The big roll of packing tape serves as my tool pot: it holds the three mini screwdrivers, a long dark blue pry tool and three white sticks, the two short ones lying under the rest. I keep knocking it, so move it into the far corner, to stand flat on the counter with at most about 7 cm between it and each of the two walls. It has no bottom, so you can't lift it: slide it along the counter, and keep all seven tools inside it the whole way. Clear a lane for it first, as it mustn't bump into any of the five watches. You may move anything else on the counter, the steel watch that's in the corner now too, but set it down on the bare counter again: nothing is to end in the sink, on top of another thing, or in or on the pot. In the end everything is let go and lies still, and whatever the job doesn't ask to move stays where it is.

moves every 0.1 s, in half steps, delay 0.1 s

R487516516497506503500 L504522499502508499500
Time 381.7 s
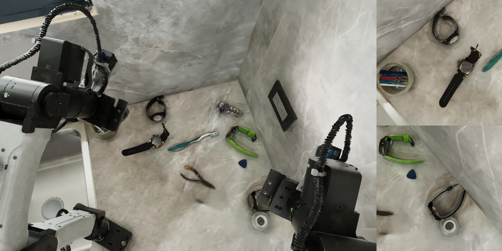C568 R555638276523589541589498454094 L454639322517590541591502458094

R473532530496510506500 L507542497502516499500
R455560554491518510500 L513560495504524499494
R445578573489526511500 L519556495510530494494
R442584583492536512500 L523552498516534492494
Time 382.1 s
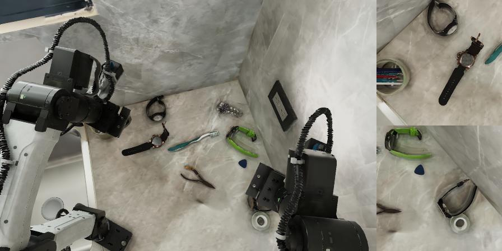C568 R549644280519591536588501452094 L455649321517592535588502452090

R443582586494540513500 L524550501517536489500
R445578586498544511500 L526550505517536489495
R445576586499544513500 L526550507517538489500
R442574587501544513500 L527552504517538489495
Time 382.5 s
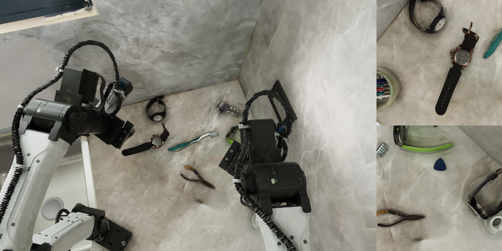C568 R538660293516596525580502440094 L457662319524591533580501440084

R439568590503542514500 L527550504516538487500
R433564593506542515489 L529550504516538487495
R428564590505544518489 L527550504516538487500
R424566587503544518478 L529550504516538487495
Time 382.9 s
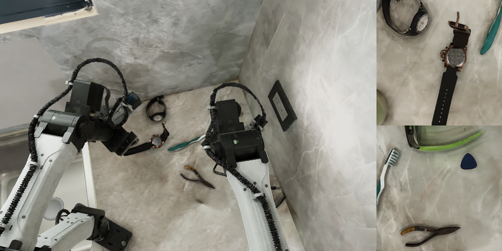C568 R529674306514597519567505426087 L459674318532590530569500428078

R419570585504546520484 L527552502516538485500
R417572579502546521472 L527548504514536486500
R416572576502546521479 L525546503512532487500
R428558562502540516479 L522526507509524490500
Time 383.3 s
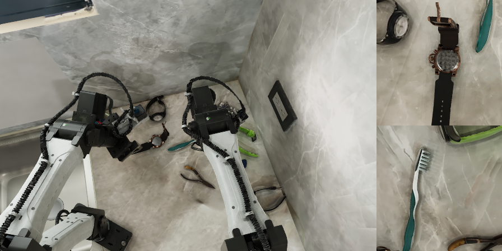C568 R516688321508598517547511413048 L462686318540587527555501417075

R443546546501534513489 L517508504507516491500
R466524524499524509495 L513494506507510491500
R485510510500516504500 L511494500503508492500
R494504500496510501500 L509496496501506491500
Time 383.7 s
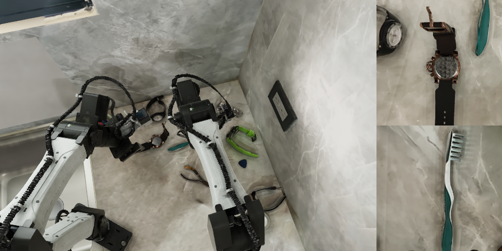C568 R510693327505598518536515408038 L462687319542586528551503414075

R497504497496506500500 L509498495499504492500
R497504497 L507498495498502494500
R497510493 L505500496
R498510490495500498500 L503500497
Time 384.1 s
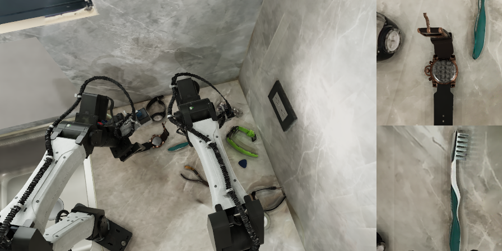C568 R509693328504598519533517407038 L463686319545585528550502413075

R500508489495500498500
R500504489
R501504491
R502504493
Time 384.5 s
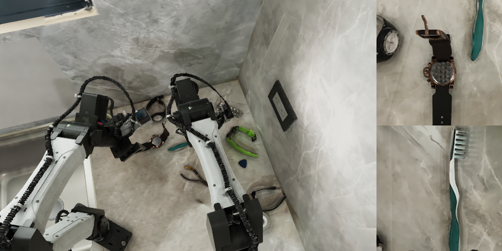C568 R509693327504598518532515407038 L464686318546584528550502413075

R502504495
R501504497
R501504497
hold
R501504497
R502502499
hold
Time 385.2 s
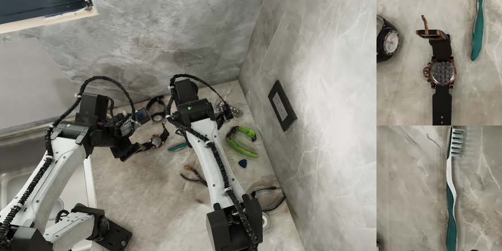C568 R509694327504598517533515407038 L464686318546584528550502413075

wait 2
R500524500497500499500
R498546501495502498500
R496572501492502497500
R494586507492502497500
R492584514
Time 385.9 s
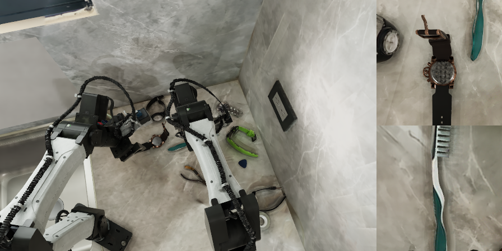C568 R509701324506599511532508406038 L464686318546585528550502413075

R493574520502504499500
R496556523506504500500
R497542525509502501500
R498524522509502501495
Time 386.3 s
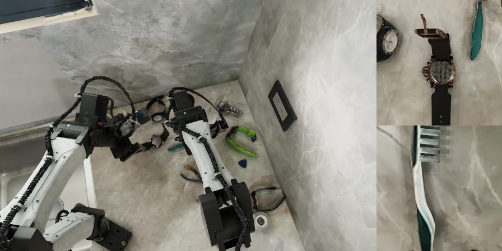C568 R509713324507600506532504405038 L464686318546585527550501413074

R498510522509500501495
R499504520509500501490
R498502518506500500490
R499502515506500500490
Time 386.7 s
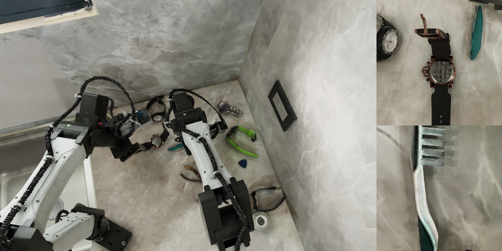C568 R508715325507599507531505405028 L464686318546585527550501413074

R499502515506500500490
R499500515506500500490
R500500511504500500490
R501500508502500499492
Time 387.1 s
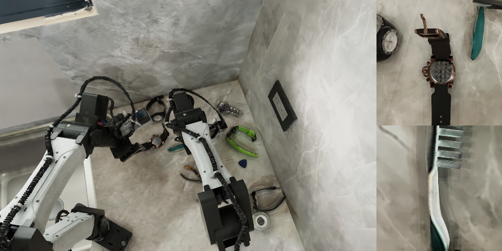C568 R508715326507599509531506405013 L464686318546585527550501413074

R501500504502500499494
R501500504502500499495
R501498504502500499495
R503500501500500500495
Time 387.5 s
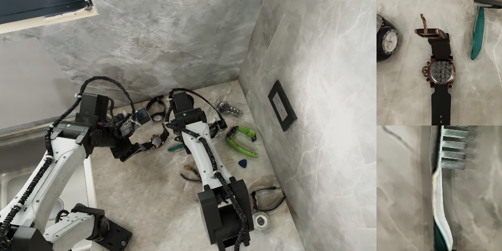C568 R508715326507599510531507405010 L464686318546585527550501413074

R504476494502500499505
R508452488
R518430459504498500500
R528408429505494502500
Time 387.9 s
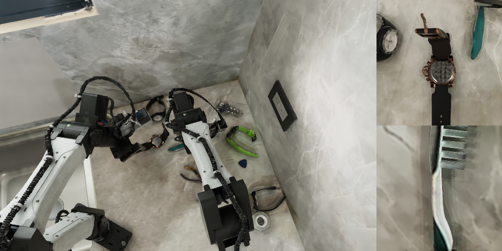C568 R508715326507599510531507405010 L464686318546585527550501413074

R534410399505490502500
R530418400510484505500
R521440417510482505500
R516458436508484503500
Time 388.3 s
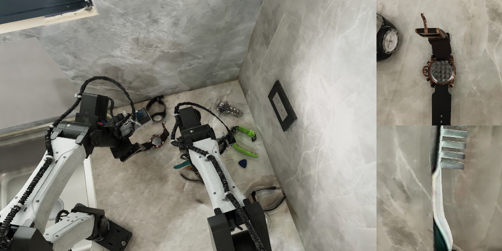C568 R514708308509599506535503406010 L464686318545585527550501413074

R506468472508488505500
R501470491508492505500
R498466501510494505500
R498466501508496505500
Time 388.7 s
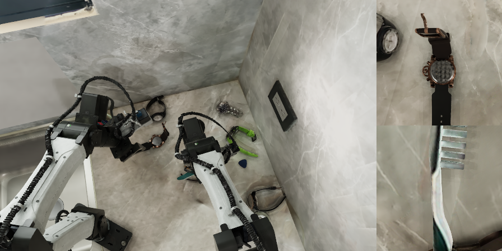C568 R515708303509599507539503408010 L464686318545585527550501413074

R499466498508496505500
R499466496508496505500
R497468499507496506500
R496476501504498505500
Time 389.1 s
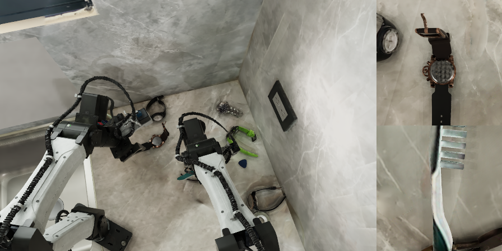C568 R515705303508599509541506409010 L464687318545585527550501413074

R496492500
R495500498
R497502497
hold
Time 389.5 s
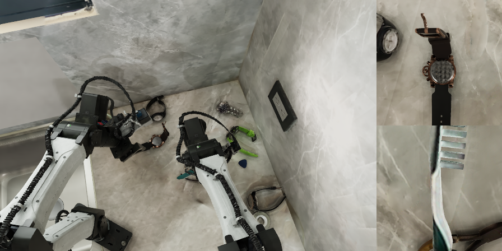C568 R515703303507599511541508409010 L464687318545585527550501413074

hold
hold
hold
hold
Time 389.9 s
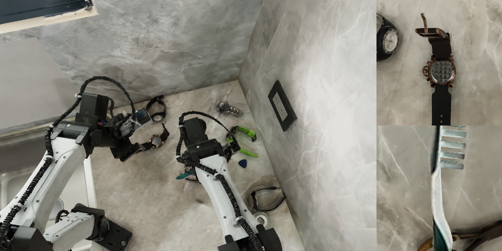C568 R514703303506599511541508409010 L464687318545585527550501413074

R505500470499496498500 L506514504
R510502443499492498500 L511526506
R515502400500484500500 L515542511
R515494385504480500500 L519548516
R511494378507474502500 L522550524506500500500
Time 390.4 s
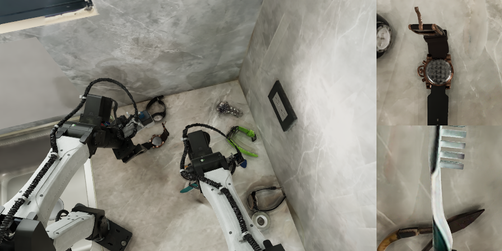C568 R518704290507600507544504410010 L465691318545586525550499413074

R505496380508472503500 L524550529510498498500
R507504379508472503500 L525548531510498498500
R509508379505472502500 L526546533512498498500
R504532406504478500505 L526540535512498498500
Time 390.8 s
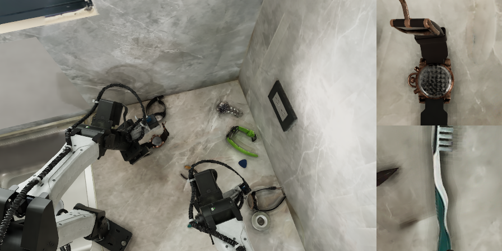C568 R520703268504599510555506417005 L468700319545587523550498413074

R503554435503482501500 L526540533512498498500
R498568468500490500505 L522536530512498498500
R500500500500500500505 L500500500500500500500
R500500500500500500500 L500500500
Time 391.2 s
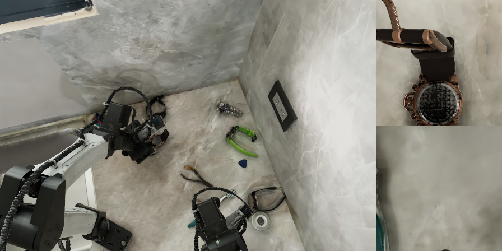C568 R522710255504600509562504421000 L471708321544587523550498413074

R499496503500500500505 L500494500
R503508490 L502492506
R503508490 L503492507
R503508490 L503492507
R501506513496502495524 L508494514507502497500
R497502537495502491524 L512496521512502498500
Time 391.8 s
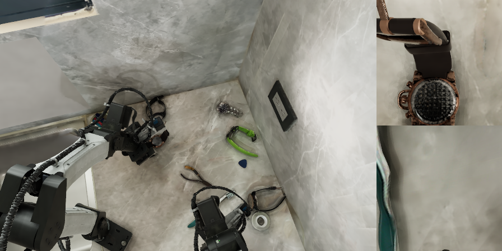C568 R522708256504599510562506421009 L471708320544587522550497413074

R493504560493504488531 L516500526514502497500
R488500580494506485517 L516504530516500496500
R495510571496508484509 L517508528514500497500
R503520557498508484500 L516510524512500498500
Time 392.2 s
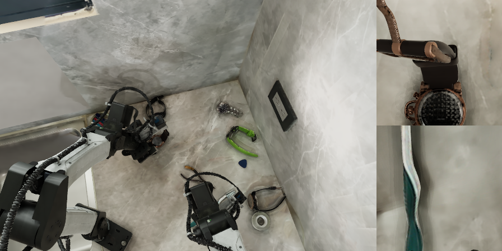C568 R519710264506600506562501421039 L472708323545586525550500413074

R510528532499508487500 L514514518508500499500
R512530525503508490500 L510516515507498497500
R512530525506508493500 L509516512506498498500
R513534523506508493500 L508516510
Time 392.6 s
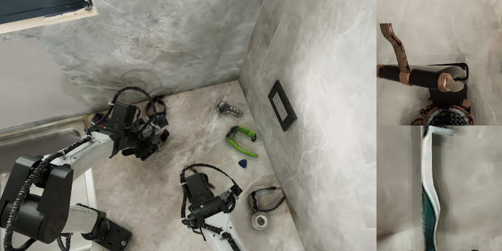C568 R518713268510599503561496421039 L474710325546585527550501413074

R514528518503508492495 L507512508504500500495
R513522512502506493495 L505508507504500500495
R513514510503506492490 L504504505504500500490
R514512509503506492490 L504504505504500499490
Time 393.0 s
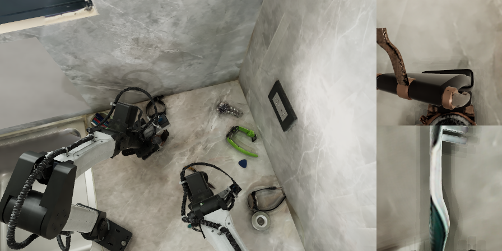C568 R518715269510599504561497421033 L474711325545585528550502413068

R514512508502506493490 L503504503504500499490
R516512507502506493490 L503504503504500499490
R512512504500506494490 L503504501504500499490
R510508503500504496490 L501504502502500499490
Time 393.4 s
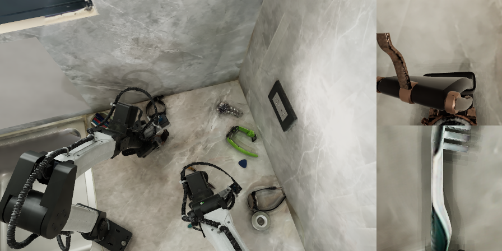C568 R519716270511599505560497420018 L475711326546584529550502413053

R508506499499502496492 L500502500500500500490
R507506497499502496493 L500502500500500500490
R507506495497502497494 L500502500500500500495
R507506495497502497495 L500500500500500500495
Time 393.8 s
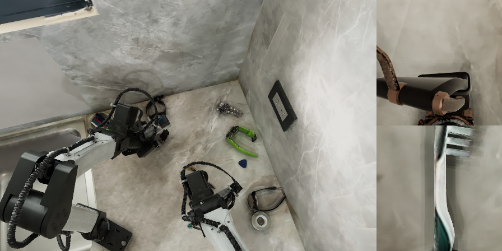C568 R519716271512599506559498419010 L475711326546584530550503413048

R507506495497500497495 L499502498500500500495
R507506495497500497505 L499502498498500501505
R507492491 L498482494
R508478488497498497500 L498462490
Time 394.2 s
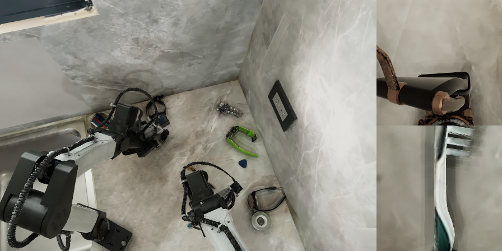C568 R519716271512599506559498419010 L475711326546584530550503414048

R515470473497492497500 L502440471498502501500
R519462456497488497500 L507418458
R516460449498484501500 L521424443504506499500
R513460450498480501500 L525444426504508499500
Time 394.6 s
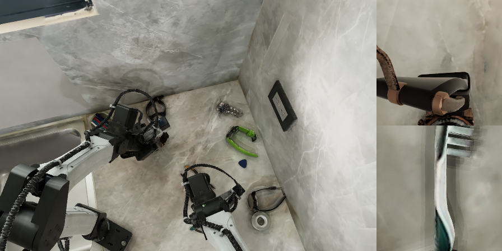C568 R522715268513599505559496419010 L475706321546584528549503413048

R508470465498484501500 L520472426500508500500
R501478476496486501500 L511492429496504501500
R499482486498490501500 L503492463
R498482488499492503500 L501486485
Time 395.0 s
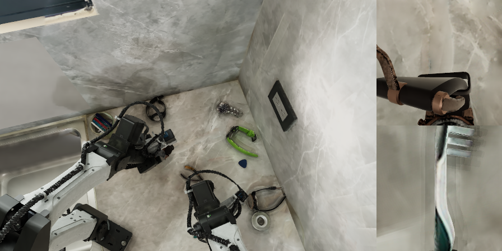C568 R523712264514599506562496422010 L479703310547584525543503410048

R498484488499492503500 L498482501
R498484488499492503500 L499482503
R496486491499494503500 L501480502
R495492491 L501480502
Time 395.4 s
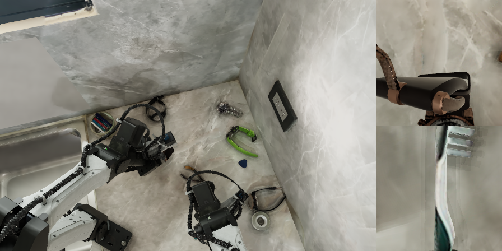C568 R523711264514599506564496423010 L479703309546585525544503410048

R495496493 L501482502
R495498498 L501490502
R494498500 L501494502
R494500502 L501496504
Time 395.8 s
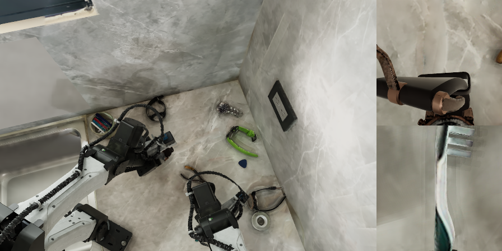C568 R524710263514599506565495424010 L479701309547584527545503411048

R494500502 L501496504
R497500503 L501494504
R497498503 L501496504
R497498503 L501496504
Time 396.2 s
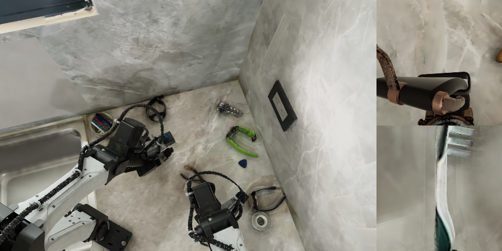C568 R523710262513599505565495424010 L479701309547584526545503411048

R497498503 L503496503
R499498503 L503496503
R500498504 L501496504
L501496504
L501496504
L503496503
L503496503
L501496504
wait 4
R501506487500494500500
R504512471500488500500
R506522459500486500500
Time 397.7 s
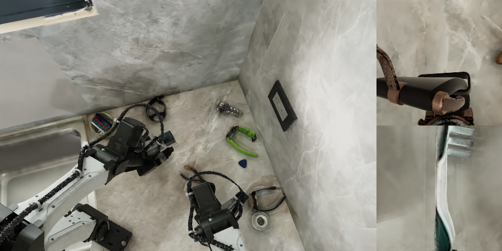C568 R523710262513599506565496424010 L479701309547584527545504411048

R506532455500486500500
R503534469500490500500
R501532480501494502500
R499524492
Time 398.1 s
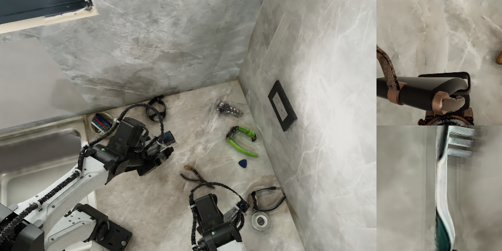C568 R525713256513599505568495427010 L479701309547584527545504411048

R496520495
R497516497
R499514496
R500514494500496500528
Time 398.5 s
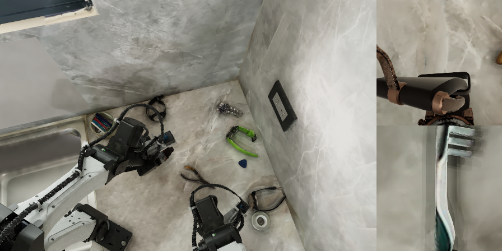C568 R524715256512599507569497427010 L479701309547584527545504411048

R500514494499496498528
R499514492499496498516
R501512491
R502510493
